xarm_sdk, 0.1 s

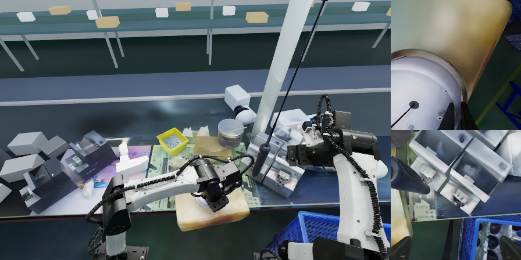R 273 -353 305, 46 -1 -89, 1 -100 1, 94. L 170 -55 157, 11 -18 -98, -85 -53 0, 8. Camera -129 -4 849, 70 5 -71, 5 -100 -2
right.set_servo_cartesian([273.5, -353.4, 305.4, 179.3, -27.3, 0.8])
right.set_gripper_position(850)
left.set_servo_cartesian([169.8, -55.5, 156.7, -180.0, -12.0, -58.1])
left.set_gripper_position(68)

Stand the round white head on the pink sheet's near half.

right.set_servo_cartesian([273.4, -353.3, 305.4, 179.3, -27.3, 0.8])
left.set_servo_cartesian([178.0, -6.0, 155.9, -179.9, -12.1, -52.0])
left.set_gripper_position(0)
